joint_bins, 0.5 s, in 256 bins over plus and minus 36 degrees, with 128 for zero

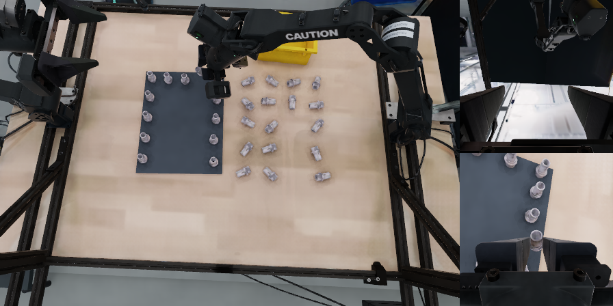R joints -12 127 102 -32 4 152, 130 85 79, 18 50 -84, 93 18 31, 15. L joints 0 25 44 -20 0 1, 0 223 362, 0 -100 -4, 100 0 1, 80. Camera -296 -3 768, 28 0 -96, 4 -100 1

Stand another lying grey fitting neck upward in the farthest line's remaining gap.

123 125 108 155 109 145 0 128 128 128 128 128 128 255
